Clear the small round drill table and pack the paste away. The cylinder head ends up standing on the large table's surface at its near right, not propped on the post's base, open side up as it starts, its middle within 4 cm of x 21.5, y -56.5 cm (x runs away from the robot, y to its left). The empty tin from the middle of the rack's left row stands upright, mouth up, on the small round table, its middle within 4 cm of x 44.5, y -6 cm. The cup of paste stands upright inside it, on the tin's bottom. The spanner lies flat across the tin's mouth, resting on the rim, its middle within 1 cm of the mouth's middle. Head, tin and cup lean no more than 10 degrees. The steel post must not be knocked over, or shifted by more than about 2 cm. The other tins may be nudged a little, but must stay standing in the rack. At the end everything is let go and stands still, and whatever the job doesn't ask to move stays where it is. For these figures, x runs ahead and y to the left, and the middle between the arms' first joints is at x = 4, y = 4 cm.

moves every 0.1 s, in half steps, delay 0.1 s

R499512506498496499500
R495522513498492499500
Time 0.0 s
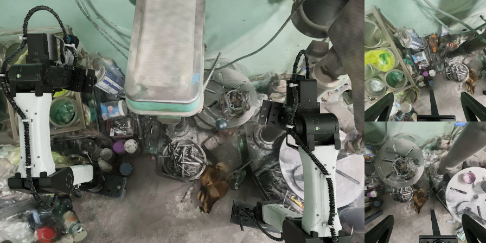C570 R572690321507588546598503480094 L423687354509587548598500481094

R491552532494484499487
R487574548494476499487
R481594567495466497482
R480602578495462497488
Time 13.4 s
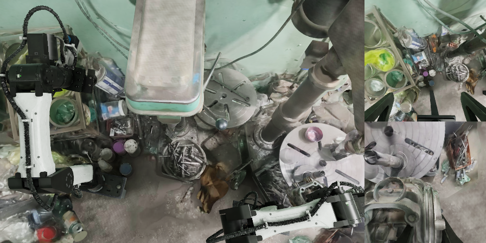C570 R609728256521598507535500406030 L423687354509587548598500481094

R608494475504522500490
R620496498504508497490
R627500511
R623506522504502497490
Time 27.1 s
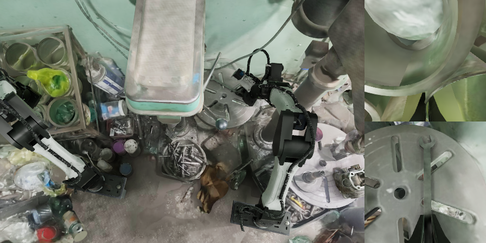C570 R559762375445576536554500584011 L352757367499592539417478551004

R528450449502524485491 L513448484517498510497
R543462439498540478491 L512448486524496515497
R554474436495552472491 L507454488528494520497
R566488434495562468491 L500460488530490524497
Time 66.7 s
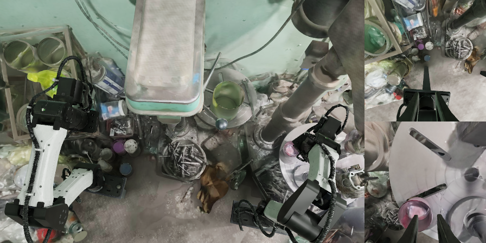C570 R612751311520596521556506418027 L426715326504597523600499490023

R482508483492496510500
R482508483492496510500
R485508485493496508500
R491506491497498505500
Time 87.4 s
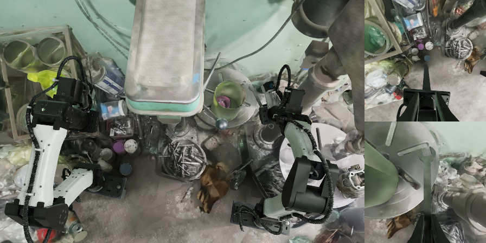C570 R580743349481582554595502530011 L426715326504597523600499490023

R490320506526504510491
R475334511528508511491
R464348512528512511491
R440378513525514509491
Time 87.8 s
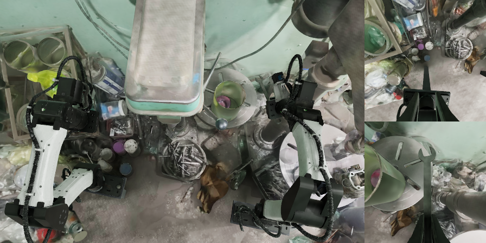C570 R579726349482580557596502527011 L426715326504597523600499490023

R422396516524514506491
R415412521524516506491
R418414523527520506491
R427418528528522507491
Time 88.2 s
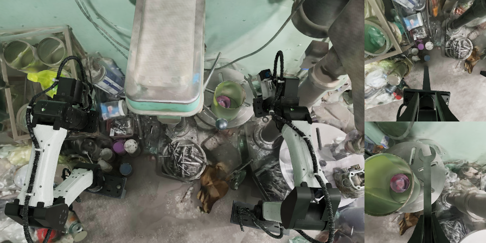C570 R564725348483582555597502526011 L426715326504597523600499490023

R430420532531522506491
R437430536532520509491
R439440539534518509491
R446450543533516511491
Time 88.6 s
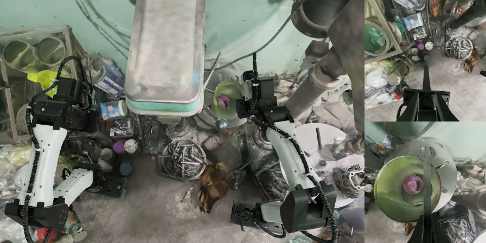C570 R553725347488582556598500522011 L426715326504597523600499490023

R450464545531514510491
R461470542528512511491
R470470538527510513491
R480458537527510513491
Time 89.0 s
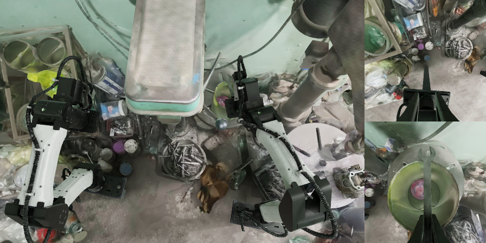C570 R547727348490581558598499520011 L426715326504597523600499490023

R485454535525508512491
R486452533525506512491
R487452532525504512491
R487452532525504512491
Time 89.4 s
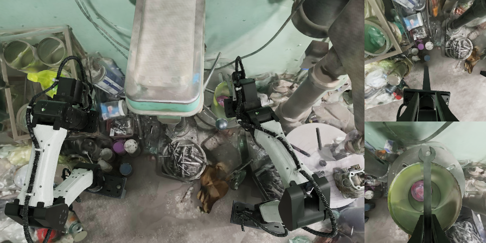C570 R547727349490580559598499518011 L426715326504597523600499490023

R487452532524504511491
R489454528524504511491
R489458524520502509491
R492462518517502507491
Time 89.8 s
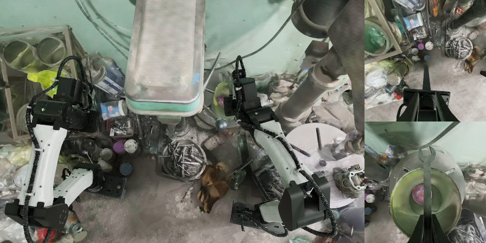C570 R546725351489577563599501516011 L426715326504597523600499490023

R496470511513500505491
R499474506510500503491
R499480502506500501491
R500490500
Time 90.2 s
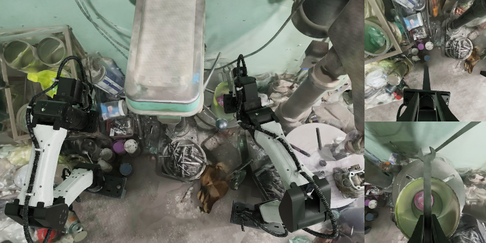C570 R545722353488573567599502516011 L426715326504597523600499490023

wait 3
R500508500
R499514502494500499491
R500526504492500498491
R500538504489500496491
R500546504487500495491
R500552504484500496491
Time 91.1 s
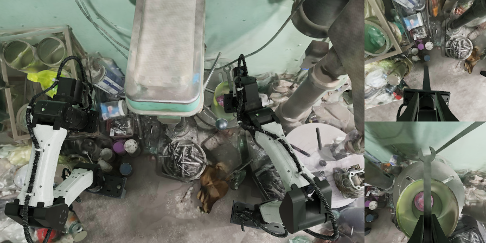C570 R545723353488574566599502516011 L426715326504597523600499490023

R500546504486500497491
R501538503489498496491
R502530501490498497491
R502526501492500498491
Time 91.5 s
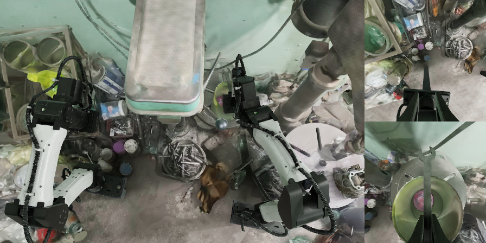C570 R545725353489575565599501516011 L426715326504597523600499490023

R502526501492500498491
R502526501492500498491
R502526501492498498491
R502524501492498498491
R500516500494498499491
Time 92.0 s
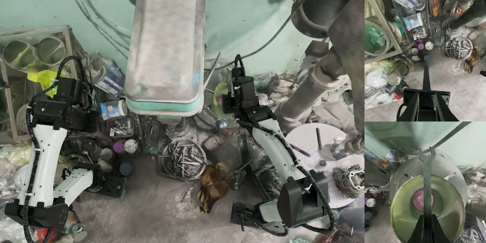C570 R545728354489577563599501516011 L426715326504597523600499490023

R498508499
R497504498
R497502498
R497504498
hold
hold
R497502498
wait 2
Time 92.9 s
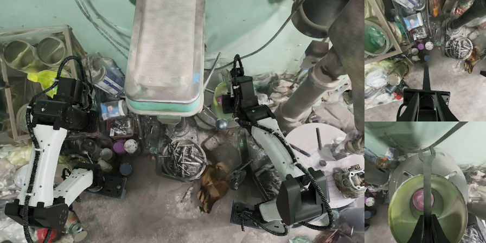C570 R545728354489577562599501516011 L426715326504597523600499490023

hold
hold
R501502498498500499527
R501502498498500499527
R501500498500500500520
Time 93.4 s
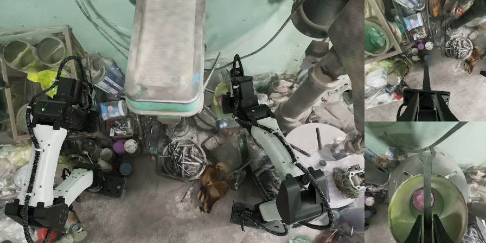C570 R545729354490578561599500516036 L426715326504597523600499490023

R501494498
R501492498
R501492498
R500488500
R500482500506500501500
R500466500510500503500
R500450500513500505500
R502430492519500506500
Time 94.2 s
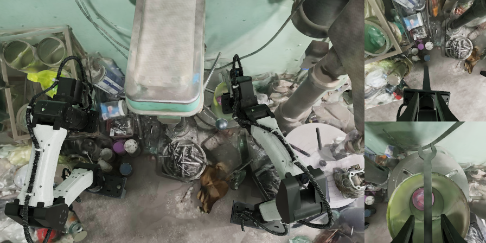C570 R545729354489578562599501516036 L426715326504597523600499490023

R503414486524500506500
R504416477524500506500
R506430469519500506500
R507456467513500505500
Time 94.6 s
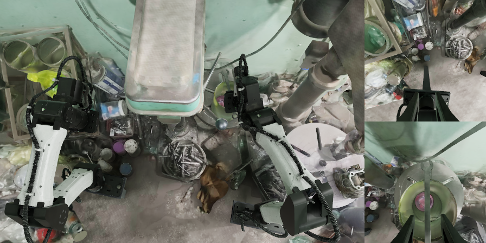C570 R545716352486570571599502517036 L426715326504597523600499490023

R507480467506500501500
R506502473
R503512481
R502514485
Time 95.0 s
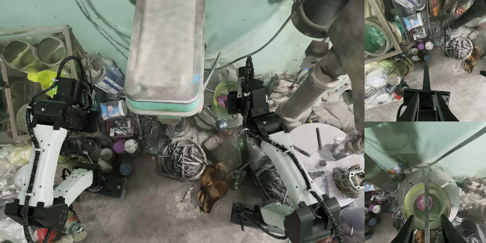C570 R546712350486567573599503517036 L426715326504597523600499490023

R502514485
R501512487
R501512487
R501506489
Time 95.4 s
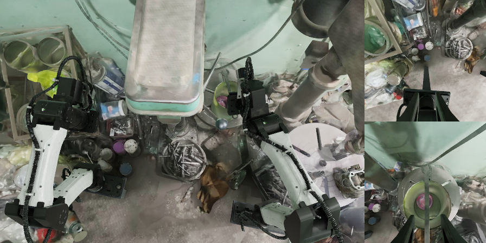C570 R546714349486568572598503517036 L426715326504597523600499490023

R501500494
R501496498
hold
hold
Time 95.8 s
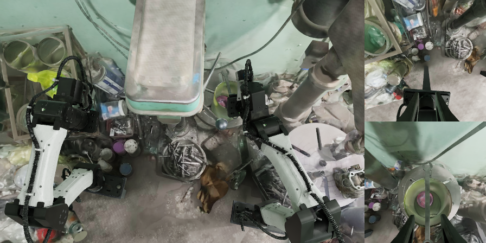C570 R546713348485568572598503517036 L426715326504597523600499490023

hold
hold
hold
hold
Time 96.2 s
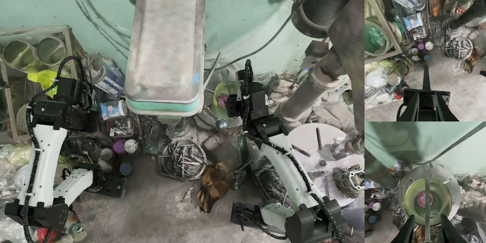C570 R546713348485568572598503517036 L426715326504597523600499490023

hold
hold
hold
hold
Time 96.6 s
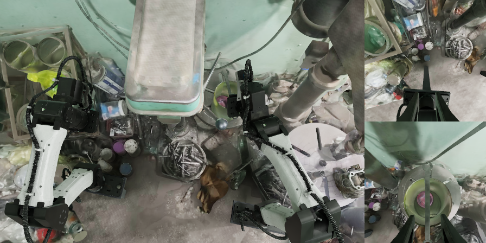C570 R546713348485568572598503517036 L426715326504597523600499490023

hold
hold
hold
hold
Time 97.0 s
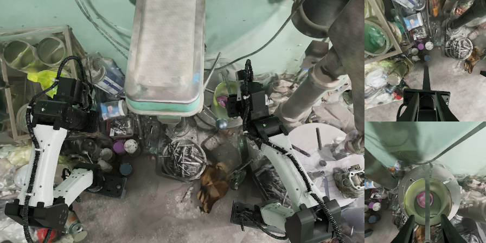C570 R546713348485568572598503517036 L426715326504597523600499490023

done
